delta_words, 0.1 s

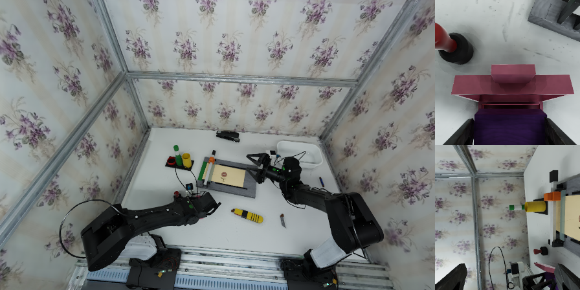R 152 692 484, -85 12 52, 10 99 -7, 88. L -101 842 334, -9 87 48, 98 -1 20, 70. Camera 889, 1 76 65, 100 -1 0

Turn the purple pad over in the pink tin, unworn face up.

R open 1 L right 0 tipaway 0 close 5
